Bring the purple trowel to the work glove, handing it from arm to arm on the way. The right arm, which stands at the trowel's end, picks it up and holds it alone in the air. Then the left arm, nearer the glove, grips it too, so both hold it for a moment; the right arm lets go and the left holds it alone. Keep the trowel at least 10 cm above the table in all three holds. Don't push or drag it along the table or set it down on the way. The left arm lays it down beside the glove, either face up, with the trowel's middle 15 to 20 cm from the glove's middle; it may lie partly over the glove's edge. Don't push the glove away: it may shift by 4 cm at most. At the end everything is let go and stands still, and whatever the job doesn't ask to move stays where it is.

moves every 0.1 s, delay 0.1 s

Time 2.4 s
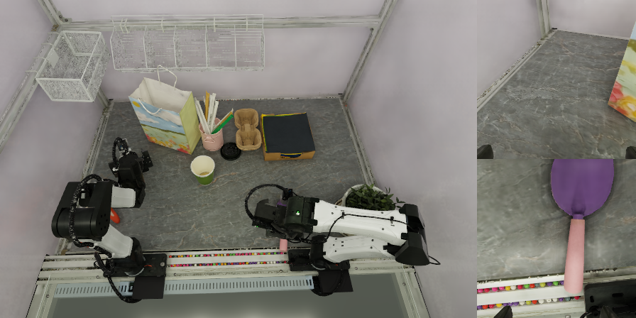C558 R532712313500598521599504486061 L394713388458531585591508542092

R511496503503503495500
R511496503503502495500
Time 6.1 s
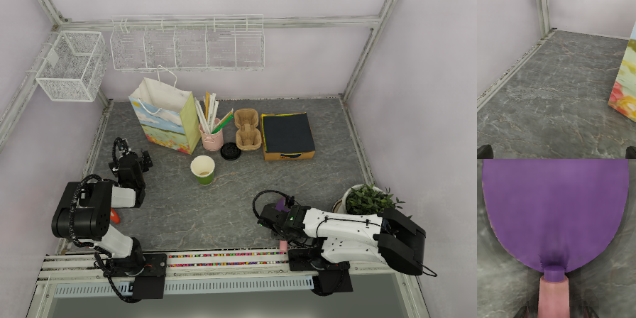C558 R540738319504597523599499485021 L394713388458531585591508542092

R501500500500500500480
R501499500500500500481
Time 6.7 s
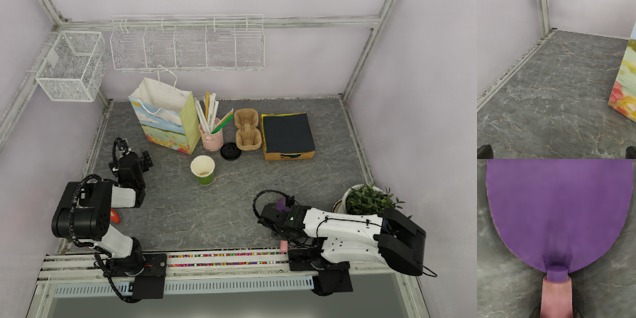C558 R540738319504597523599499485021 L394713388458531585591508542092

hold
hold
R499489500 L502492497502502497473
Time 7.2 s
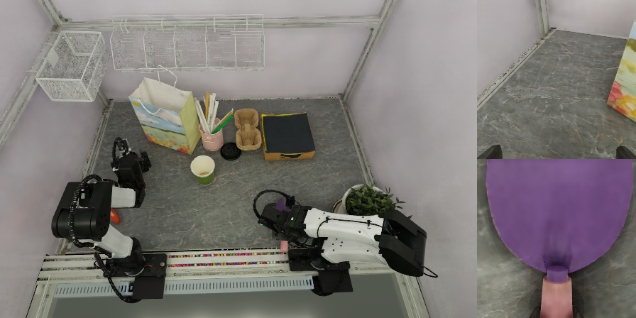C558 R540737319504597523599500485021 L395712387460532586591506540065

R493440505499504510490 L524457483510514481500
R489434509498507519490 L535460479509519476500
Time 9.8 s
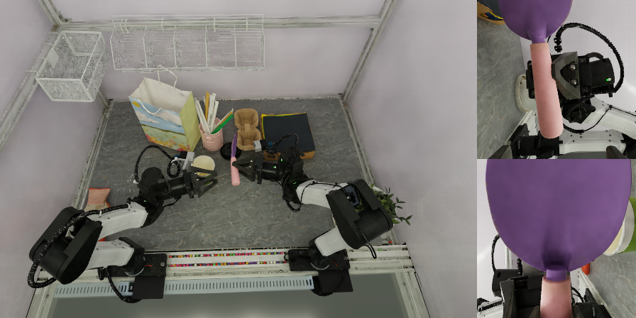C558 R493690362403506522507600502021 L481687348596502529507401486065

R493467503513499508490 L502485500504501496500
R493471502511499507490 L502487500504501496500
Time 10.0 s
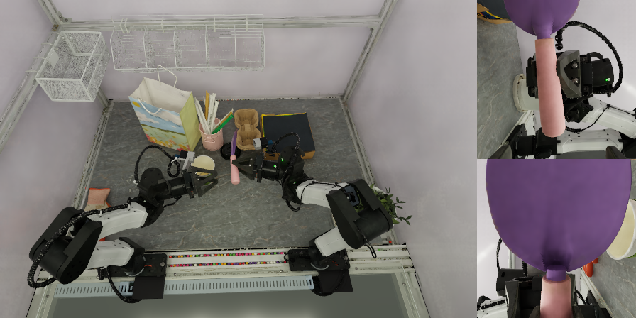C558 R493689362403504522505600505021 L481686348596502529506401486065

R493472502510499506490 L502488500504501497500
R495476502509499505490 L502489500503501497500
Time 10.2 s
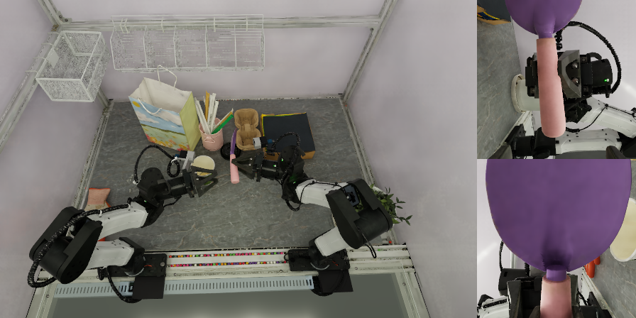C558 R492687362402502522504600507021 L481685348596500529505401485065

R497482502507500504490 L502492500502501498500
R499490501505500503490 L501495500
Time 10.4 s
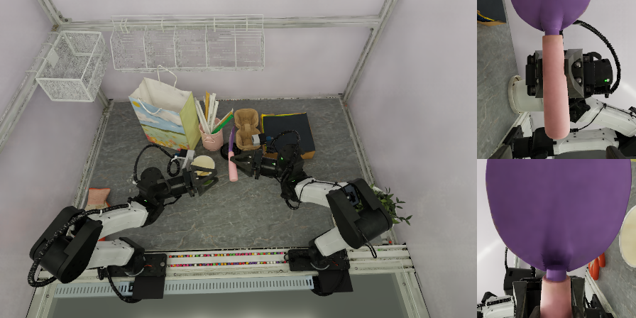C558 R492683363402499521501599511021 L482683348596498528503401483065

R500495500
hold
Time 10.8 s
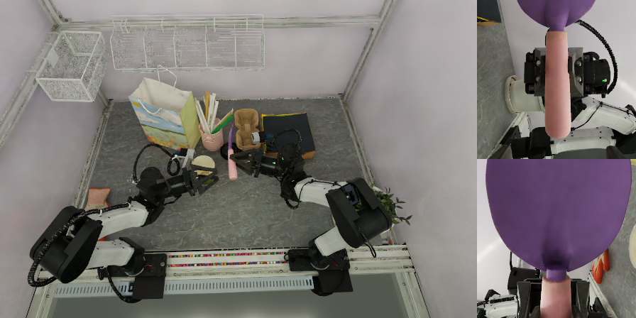C558 R491682363402497521500599514021 L482683348596497528502402483065

hold
hold
L509501502500500501486
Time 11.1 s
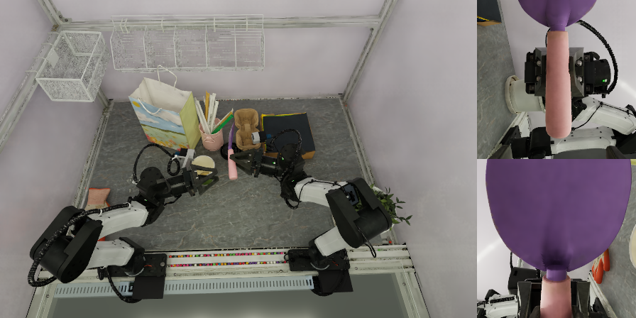C558 R491682363402496521500599514021 L482683348596498528502402483065

L517500504500500501486
L530499508500500500493
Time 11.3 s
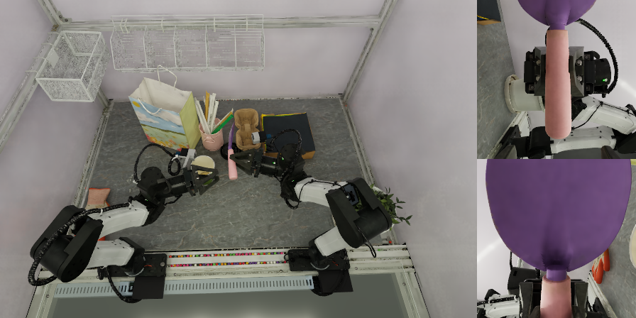C558 R491682363402496521500599514021 L484683348597498525502401483052

L537499513
L531499514501496500500
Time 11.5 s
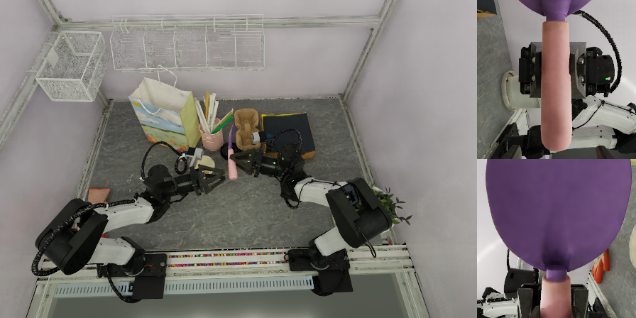C558 R491682363402496521500599514021 L491683349597499523502401484052

L521497513502495500500
L508496511503494499500
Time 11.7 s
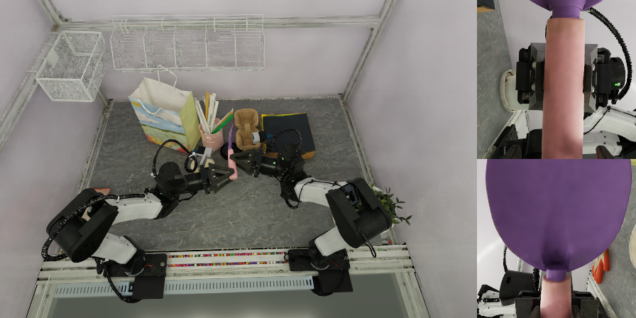C558 R491682363402496521500599514021 L496683350597499523503401485052

L502497508503495500500
L499499505502496500500
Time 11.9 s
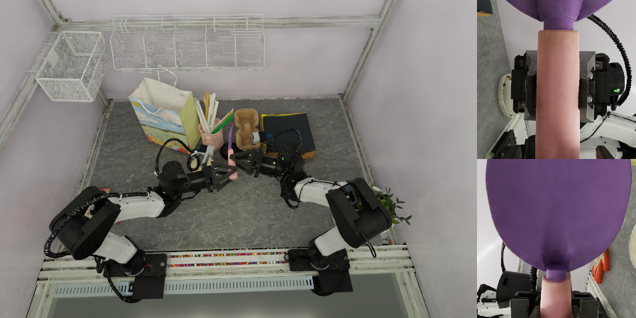C558 R491682363402496521500599514021 L497683351597499525503401485052

L499499504502497500500
L499499503502498500500
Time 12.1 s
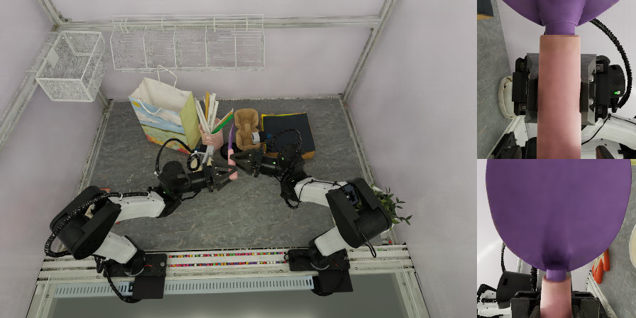C558 R491682363402496521500599514021 L496683351597499525503401484052

L499499503502498500500
L499499502
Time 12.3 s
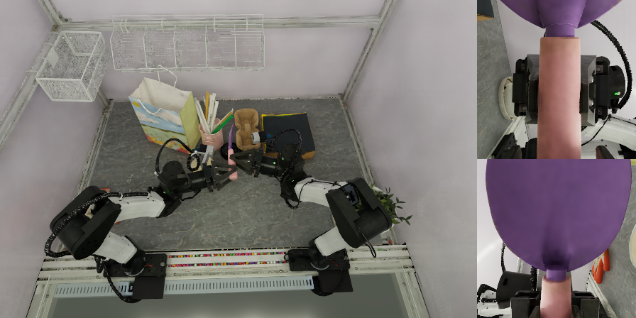C558 R491682363402496521500599514021 L496683351597499526503401484052

L499499502
hold
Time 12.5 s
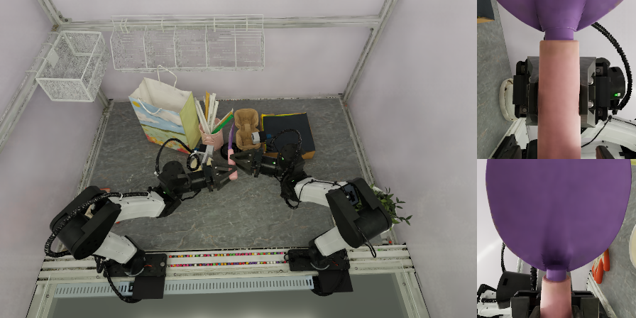C558 R491682363402497521500599514021 L496683352596499527503401483052

hold
hold
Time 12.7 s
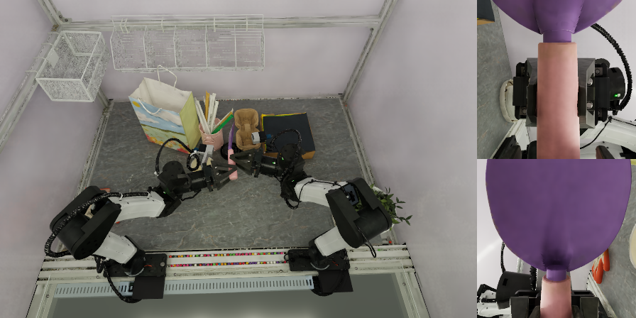C558 R491682363402497521500599514021 L496683352596498527503402483052

L500500500500500500460
L500500500500500500460
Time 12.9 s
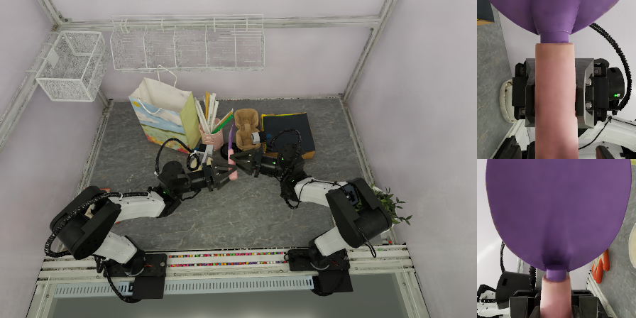C558 R491682363402497521500599514021 L496683352596498527503402483033

L500500500500500500467
L500499500500500500475
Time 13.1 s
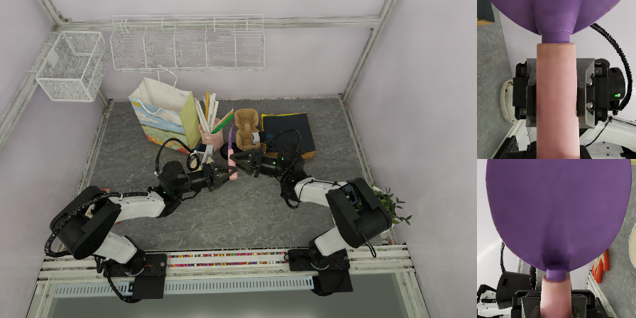C558 R491682363402497521500599513021 L496683352596499527503402483026

L500499500500500500475
L500500500500500500475
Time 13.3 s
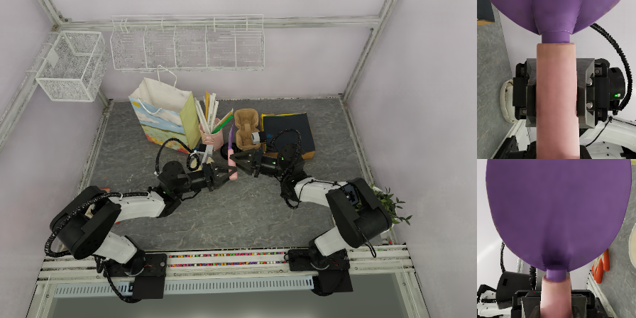C558 R491682363402497521500599513021 L496683352596499527503402483026

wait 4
R500500500500500500536
R500500500500500500536
R500500500500500500528
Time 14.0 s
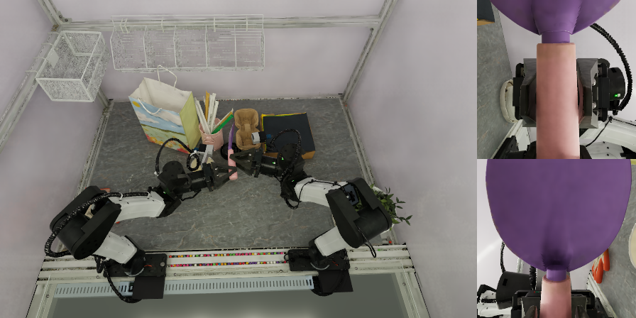C558 R491682363402497521500599513054 L496683352596499527503402483026

hold
hold
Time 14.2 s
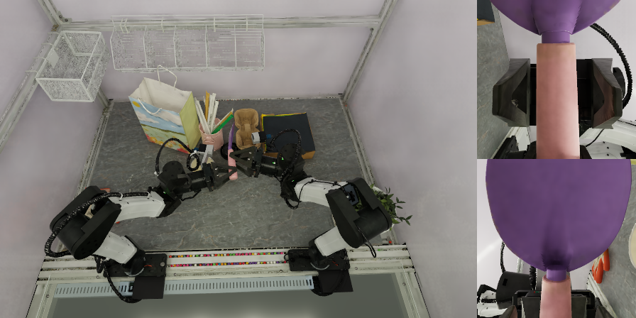C558 R491682363402497521500599513055 L496683352596499527503402483026

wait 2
R504501499500500500515 L492500499
R509501497500500500515 L483499499
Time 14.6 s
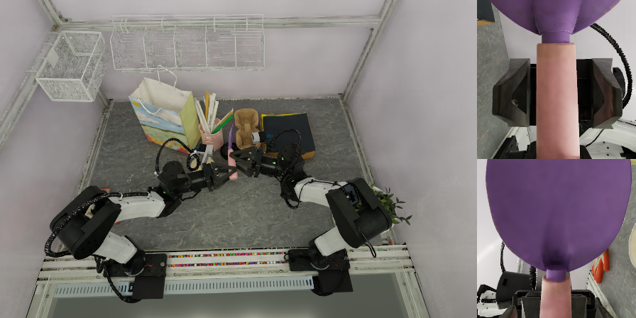C558 R491682363402497521500599513062 L496683352596499527503402483026

R521501494500500500508 L469500497498494506490
R532503491 L456502495496489511490
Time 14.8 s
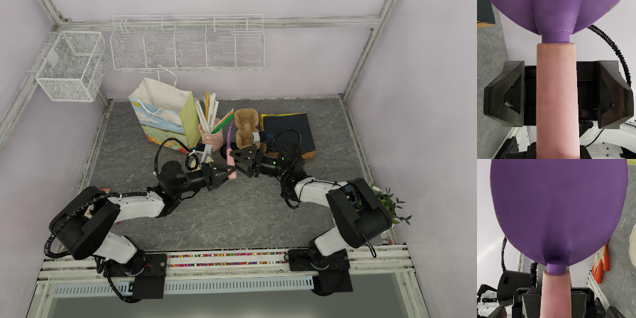C558 R493681363402496521499599514069 L493682353595499530504402483026

R535505489 L453505492494486517490
R531507487498498499500 L454515494491484521490
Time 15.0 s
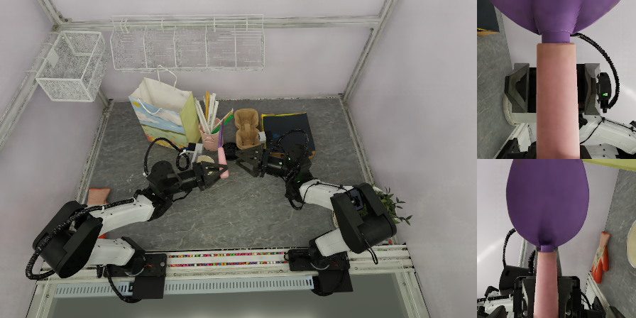C558 R499681362403496524499599516069 L485676351594500535507402480026

R522507488497497499500 L456531496486483527490
R515508489497497499500 L456538497483482530490
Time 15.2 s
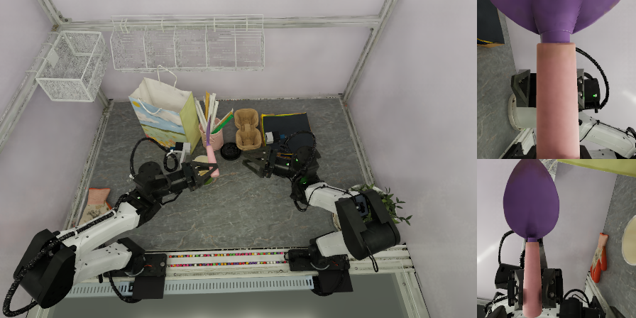C558 R504680361403495523499598517069 L479675349590508543517403482026

R508510491496497499500 L454535496483481532490
R504511493495498499500 L451532493484481534490
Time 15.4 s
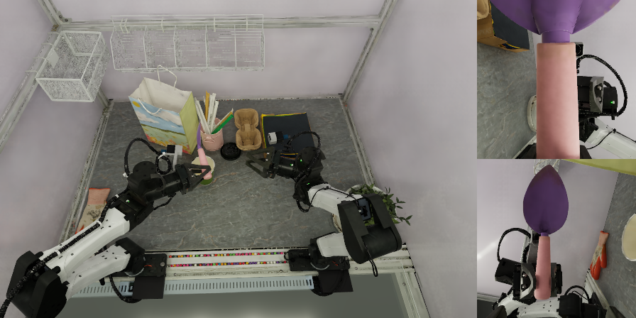C558 R505680360403495522499598518069 L473677349584521550530405489026

R503510495495498500500 L449533490483482536490
R503509497495499500500 L446534488482483538490
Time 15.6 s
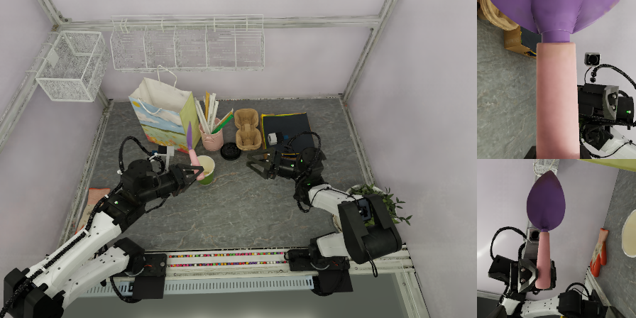C558 R505680360402495521499598517069 L467677348575534556543410497026

R503509497495500500500 L444535486480485539490
R503509498496500499500 L442534483480486539490
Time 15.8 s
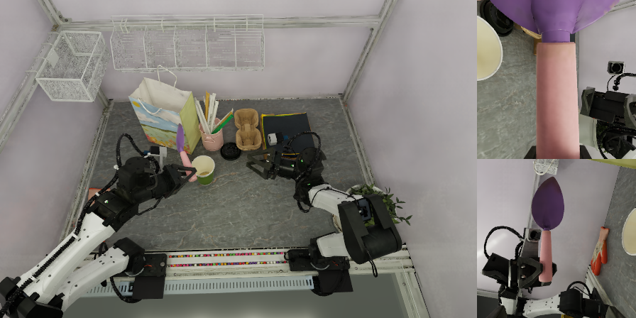C558 R505680359402495520499599516069 L460678347564549559557418506026

R502507499497500499500 L442534481479488539490
R501504500 L441534479478490539490
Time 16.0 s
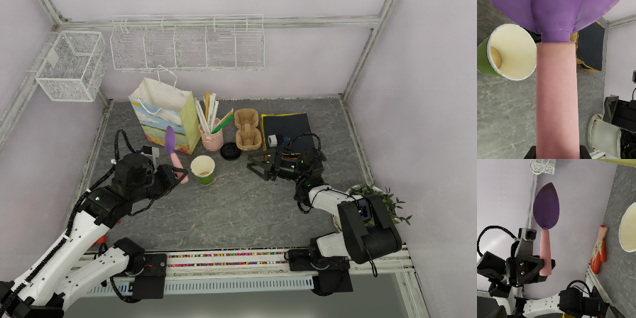C558 R505681359402496521499599515069 L453679346552562559569429515026

R501503500 L440535478477492539490
R500503500 L438533477476494538490
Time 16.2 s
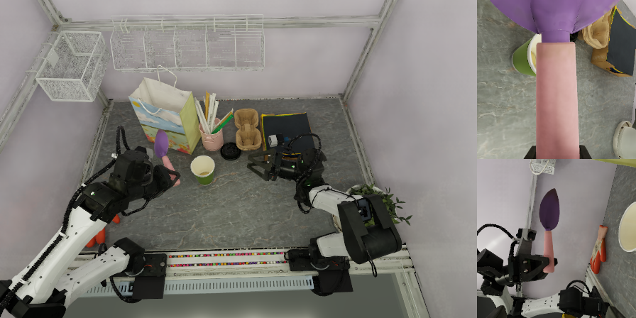C558 R505681359402496521499599515069 L446682345537575555579443524026

R500503500 L437532475475496537490
L437531474474498536490
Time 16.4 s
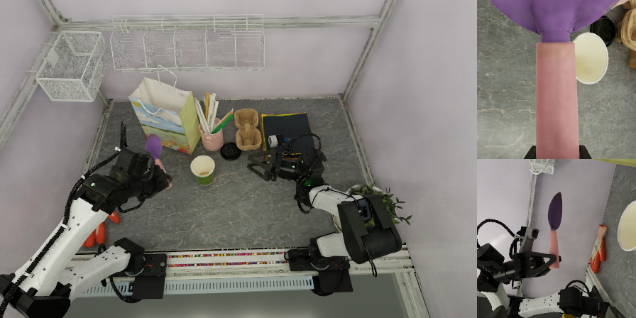C558 R506682359402496521499599514069 L439686344522585548586460532026

L441529474475501532490
L445528475476502529490
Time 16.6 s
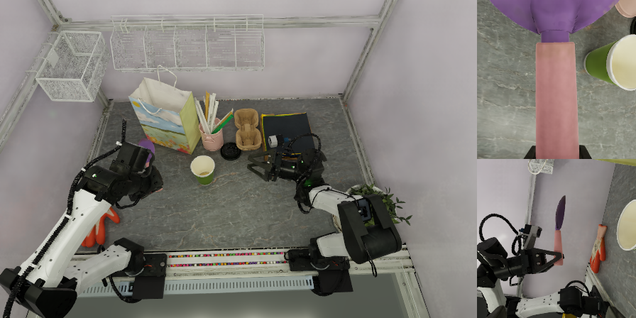C558 R506682359402497521499599514069 L431690343508592539590476536026

L457523477480503522490
L467517479483503516490
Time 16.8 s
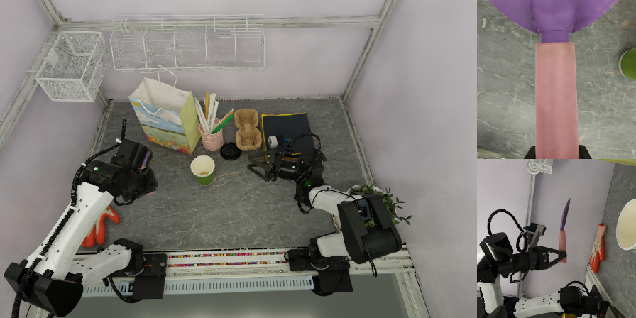C558 R506682359402497521500599513069 L425693342498595532592489537026

L478511481487502511490
L485509482489501508490
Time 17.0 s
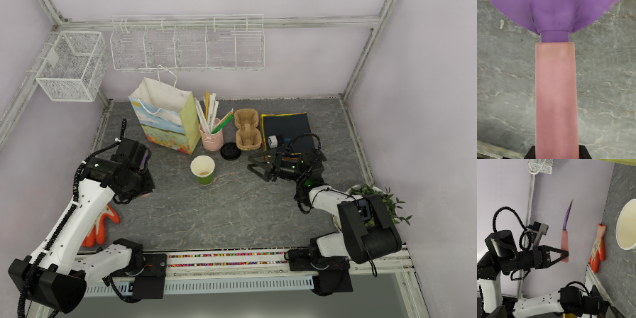C558 R506682359402497521500599513069 L422694341495596529593494536026

L489507483491500506490
L490506484492499505490
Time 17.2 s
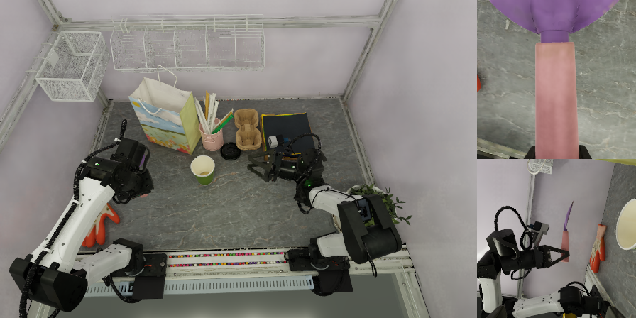C558 R506682359402497521500599513069 L422694341494596528594496535026

L491506484492499505490
L491506484492498504490
